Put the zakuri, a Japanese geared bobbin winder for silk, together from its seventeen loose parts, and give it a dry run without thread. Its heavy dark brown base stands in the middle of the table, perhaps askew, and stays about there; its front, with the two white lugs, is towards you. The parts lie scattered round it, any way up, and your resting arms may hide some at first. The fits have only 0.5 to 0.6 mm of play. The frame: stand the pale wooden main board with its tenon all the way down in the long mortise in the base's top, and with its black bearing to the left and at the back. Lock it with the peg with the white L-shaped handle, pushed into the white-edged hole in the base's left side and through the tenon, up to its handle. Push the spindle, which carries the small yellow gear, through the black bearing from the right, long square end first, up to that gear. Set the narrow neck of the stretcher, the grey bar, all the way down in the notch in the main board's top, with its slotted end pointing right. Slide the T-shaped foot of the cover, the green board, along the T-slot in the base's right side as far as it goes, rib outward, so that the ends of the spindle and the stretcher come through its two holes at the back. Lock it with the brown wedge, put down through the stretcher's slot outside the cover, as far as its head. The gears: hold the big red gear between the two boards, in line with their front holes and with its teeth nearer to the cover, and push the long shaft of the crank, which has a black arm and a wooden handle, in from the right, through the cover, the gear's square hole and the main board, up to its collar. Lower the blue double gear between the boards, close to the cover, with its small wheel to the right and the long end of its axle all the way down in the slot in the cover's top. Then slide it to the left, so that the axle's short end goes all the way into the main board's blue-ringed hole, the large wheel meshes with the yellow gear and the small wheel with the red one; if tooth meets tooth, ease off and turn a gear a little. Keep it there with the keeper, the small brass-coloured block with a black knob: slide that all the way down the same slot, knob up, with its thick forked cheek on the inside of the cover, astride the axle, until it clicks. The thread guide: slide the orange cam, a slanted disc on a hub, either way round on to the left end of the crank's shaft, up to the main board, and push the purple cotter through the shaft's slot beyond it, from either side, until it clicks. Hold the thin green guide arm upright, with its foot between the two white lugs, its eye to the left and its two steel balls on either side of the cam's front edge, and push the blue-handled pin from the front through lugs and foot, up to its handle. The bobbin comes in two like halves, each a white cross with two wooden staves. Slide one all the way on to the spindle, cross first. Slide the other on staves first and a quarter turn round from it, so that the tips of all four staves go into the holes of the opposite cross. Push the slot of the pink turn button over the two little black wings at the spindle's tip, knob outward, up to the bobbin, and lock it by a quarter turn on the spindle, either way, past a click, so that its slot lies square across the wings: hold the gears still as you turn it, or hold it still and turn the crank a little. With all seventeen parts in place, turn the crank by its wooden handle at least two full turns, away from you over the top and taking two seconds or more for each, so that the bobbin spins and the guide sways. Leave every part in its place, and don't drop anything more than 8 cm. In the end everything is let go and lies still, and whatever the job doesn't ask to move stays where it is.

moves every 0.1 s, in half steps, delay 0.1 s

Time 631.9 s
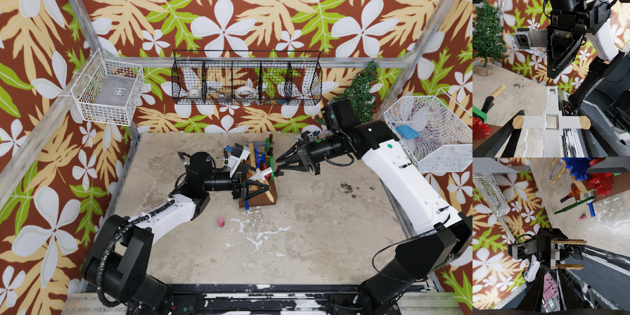C550 R530632358417555504551579467019 L523646352600500500500456410075

R474544598538512464500 L432478606436456497490
R452550603541514465500 L412474630424442492490
R440542597545514469500 L403480637416436488490
R449522574539512479500 L395498634412434483490
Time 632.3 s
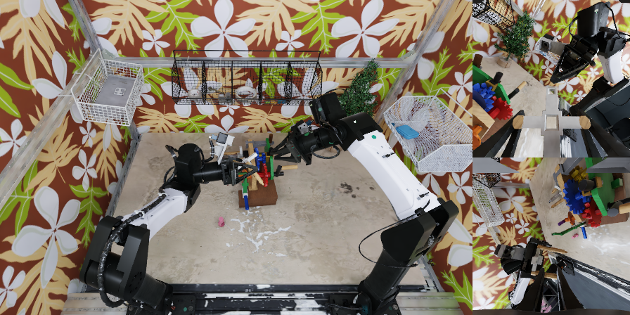C550 R526639371427566516562575476019 L513644367598502520516434427075

R461504560533512486500 L388510632411432479490
R479490540523508494500 L381532624410432475490
R489486527516506497500 L379552621411430472490
R496488514510504500500 L375574613411430469490
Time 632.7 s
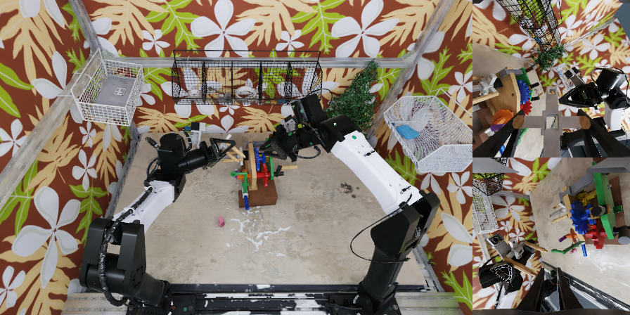C550 R520643378433569527567572483019 L495644385587506549527410465075

R496488508507502499500 L375584606415428468490
R494490505 L378596593422428467490
R493490503 L381604585428428468490
R494494502 L397620573438432471490
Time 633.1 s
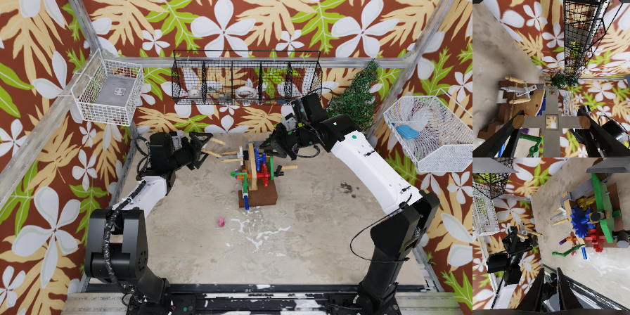C550 R520642379433569529567572484019 L476657399568520571518402510075

R496498501 L409632563445436473490
L444628542458450480490
L472624525470462485490
L503588516482474491490
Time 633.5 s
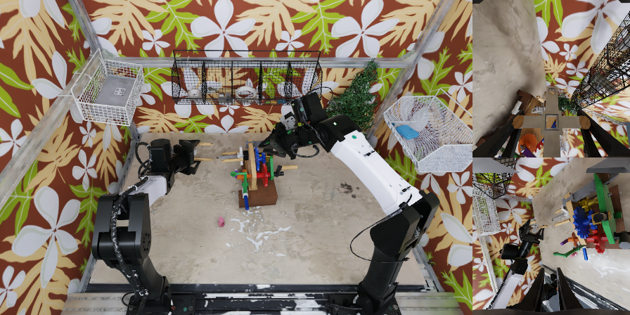C550 R520641379433568530567572485019 L465676406550534580502408539075

L520552515491482495490
L539516517497488497490
L544504516500490497490
L542508517499490498490
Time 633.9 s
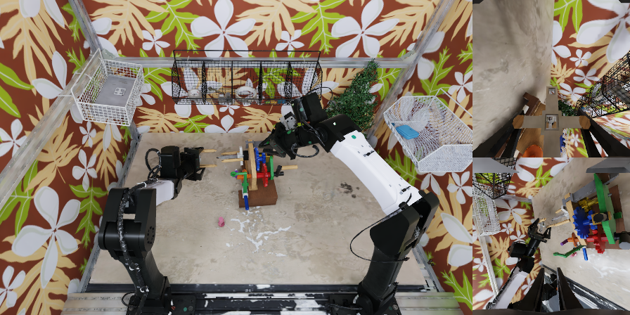C550 R519641380433568530567572485019 L470684407546538580497410544075

L541510519499490498490
L541512519499492498490
L539508520499492498490
L530502522502492499490
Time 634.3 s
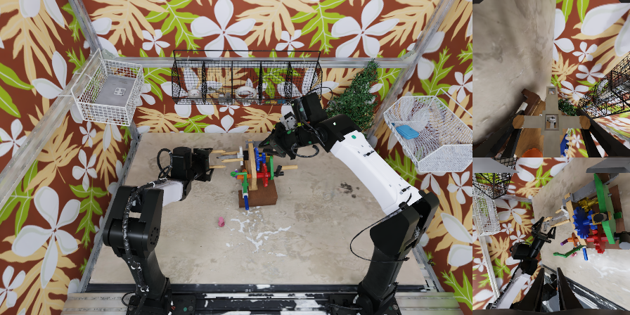C550 R519641380433568530567572485018 L478686406546539580497411545075

L522496524502492499490
L509496521502492499490
L502498522502492499490
L499502518499492498490
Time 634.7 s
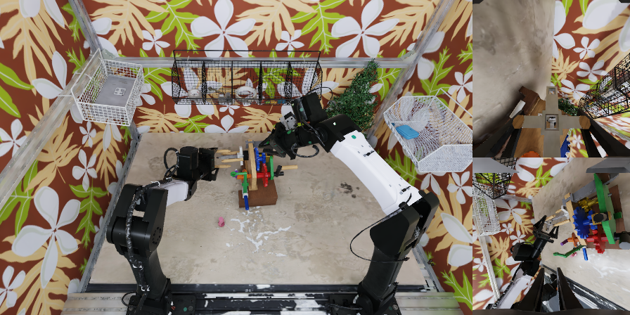C550 R519641380433568530567572485018 L482685407546538580497410544075

L498502517499494498490
L498502517
L500504516
L500504513
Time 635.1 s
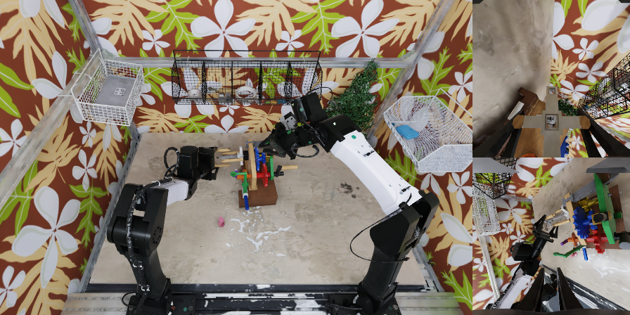C550 R519641380433568530567572485018 L482685408545538581497410544075

L501504507
hold
hold
hold
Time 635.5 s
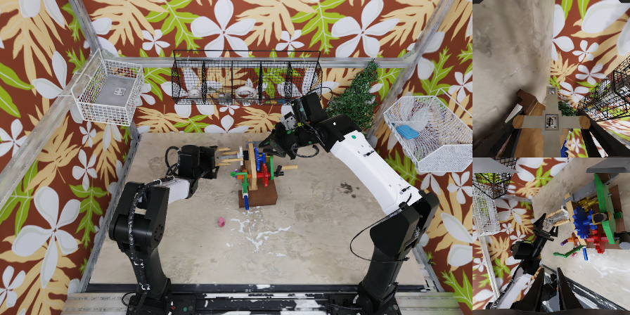C550 R519641380433568530567572485018 L482685409544538581495411544075

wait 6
L502502499507500499490
L503502500512500498490
L506504501510500500490
L507508497507500499490
L505508493
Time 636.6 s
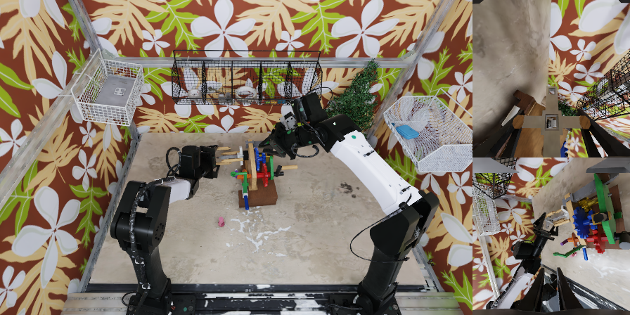C550 R519641380433568530567572485018 L483685410544535582495409541075

L499508493
L497508493
L495510494
L495510494
